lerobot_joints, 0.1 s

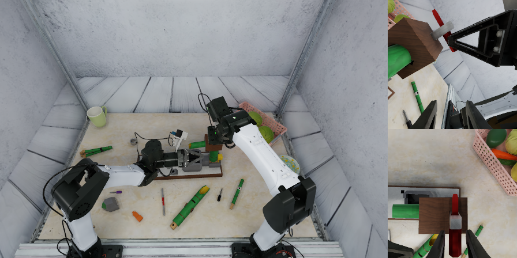R joints 26 94 98 -67 11 19, 363 -167 250, 49 2 -87, 7 -100 2, 26. L joints -39 107 53 53 44 -58, 301 -91 212, 11 -99 -1, -51 -7 86, 38. Camera -127 -64 881, 65 0 -76, -1 -100 0
{"right_j1.pos": 26.0, "right_j2.pos": 93.8, "right_j3.pos": 97.6, "right_j4.pos": -66.8, "right_j5.pos": 10.9, "right_j6.pos": 18.5, "right_grip.pos": 28, "left_j1.pos": -38.8, "left_j2.pos": 106.7, "left_j3.pos": 52.9, "left_j4.pos": 52.6, "left_j5.pos": 44.5, "left_j6.pos": -58.4, "left_grip.pos": 41}

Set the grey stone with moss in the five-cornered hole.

{"right_j1.pos": 26.0, "right_j2.pos": 93.4, "right_j3.pos": 97.7, "right_j4.pos": -67.2, "right_j5.pos": 10.9, "right_j6.pos": 18.6, "right_grip.pos": 28, "left_j1.pos": -38.8, "left_j2.pos": 106.7, "left_j3.pos": 52.9, "left_j4.pos": 52.6, "left_j5.pos": 44.5, "left_j6.pos": -58.4, "left_grip.pos": 44}
